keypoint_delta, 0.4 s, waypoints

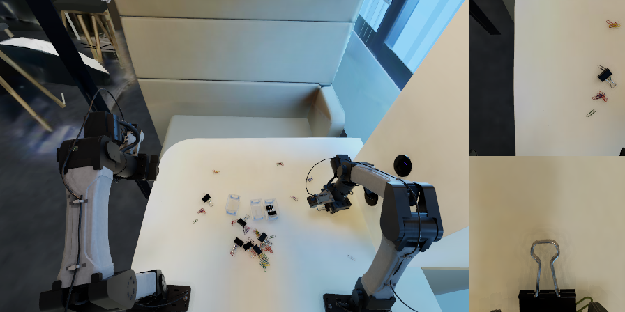R 391 826 415, 0 100 -1, -20 1 98, 53. L -267 531 376, 2 88 47, 100 -1 -2, 92. Camera 846, 1 78 63, 100 -1 0

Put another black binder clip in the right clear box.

R500501500495499527505499474 L500500500500499500500499500
